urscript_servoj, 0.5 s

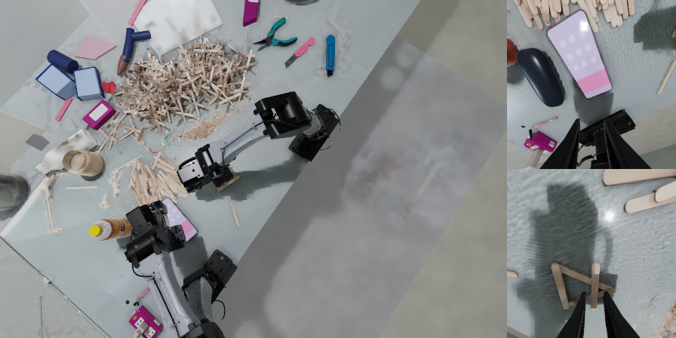R joints 60 114 76 -53 0 -10, 178 -2 23, -1 -1 -100, 94 -35 -1, 26. L joints -22 68 49 -73 0 15, 155 248 110, -2 0 -100, -60 -80 1, 34. Camera 4 45 1093, 8 -12 -99, -81 -58 0
servoj([1.0474, 1.9876, 1.3343, -0.9307, -0.0012, -0.1691]) # right
rq_move(186) # right
servoj([-0.3784, 1.1825, 0.8602, -1.2693, 0.0035, 0.2587]) # left
rq_move(163) # left

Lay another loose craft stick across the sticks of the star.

servoj([1.0279, 1.9161, 1.3249, -0.9931, 0.0019, -0.1891]) # right
rq_move(170) # right
servoj([-0.6971, 1.1897, 0.8071, -1.2103, 0.0100, -0.0692]) # left
rq_move(164) # left
